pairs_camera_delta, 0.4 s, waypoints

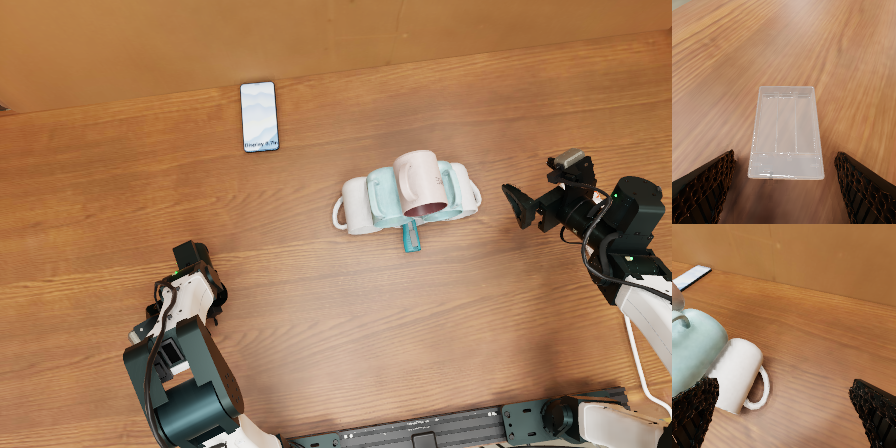R 345 -82 834, -45 -62 64, 86 -50 11, 96. L -335 229 915, -64 59 49, -60 -79 17, 75. Camera 957, 0 -20 -98

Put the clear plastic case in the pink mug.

R: position x=+0 y=+0 z=+0 grip=+1 | L: position x=+0 y=+0 z=+0 rotation rx=+0.0 ry=-0.1 rz=+0.0 grip=-63
